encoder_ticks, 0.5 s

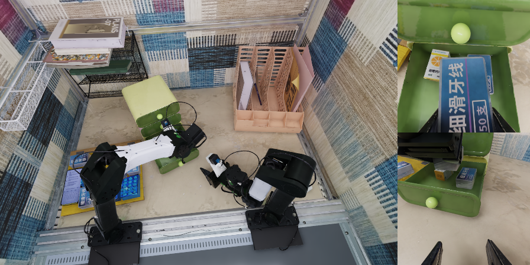R joints 53 94 3 72 13 3, 224 -74 67, 73 60 -33, 64 -77 0, 49. L joints -52 108 77 -43 -41 -72, 331 62 104, 63 24 -74, 41 -91 5, 53. Camera -150 -21 901, 55 -3 -84, -10 -100 -2
2646,3114,2084,2866,2192,2087,49,1460,3282,2922,1560,1579,1230,53

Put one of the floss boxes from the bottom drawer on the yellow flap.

2646,3114,2084,2866,2192,2087,50,1510,3160,2804,1444,1549,1045,12
